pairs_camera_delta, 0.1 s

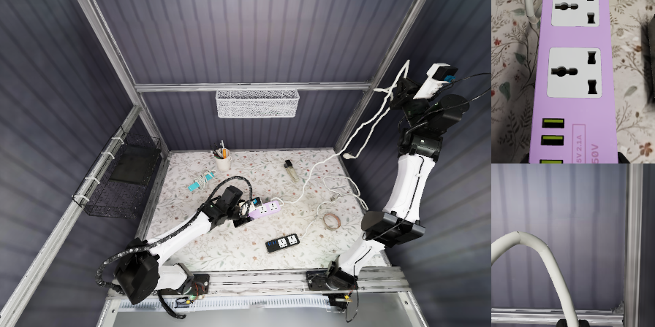R 511 -268 587, -6 -93 35, 100 -5 4, 8. L 17 223 802, 60 25 76, 30 81 -51, 49. Camera 912, -1 -63 -78

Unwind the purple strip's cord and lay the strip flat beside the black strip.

R: position x=-1 y=-3 z=-1 rotation rx=-0.9 ry=-0.6 rz=+0.0 grip=-8 | L: position x=+41 y=+36 z=+34 rotation rx=-6.1 ry=+2.9 rz=-1.1 grip=-39
